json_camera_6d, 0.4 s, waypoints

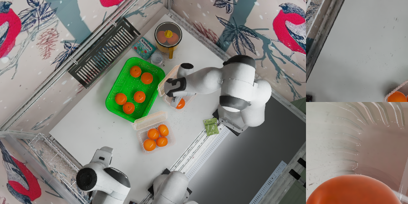R 159 -7 1504, -8 66 74, 46 -64 62, 77. L -210 291 1034, -1 18 98, 29 -94 17, 0. Camera 1523, 1 -19 -98
{"right": {"position": [0.159, -0.007, 1.504], "rotation": [-0.883, -0.396, 0.251, 0.461, -0.636, 0.618], "gripper": 0.077}, "left": {"position": [-0.210, 0.291, 1.034], "rotation": [-0.956, -0.291, 0.046, 0.294, -0.940, 0.173], "gripper": 0.000}}

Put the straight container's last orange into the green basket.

{"right": {"position": [0.161, -0.006, 1.502], "rotation": [-0.883, -0.395, 0.251, 0.460, -0.634, 0.621], "gripper": 0.078}, "left": {"position": [-0.210, 0.291, 1.034], "rotation": [-0.955, -0.292, 0.046, 0.296, -0.939, 0.173], "gripper": 0.000}}
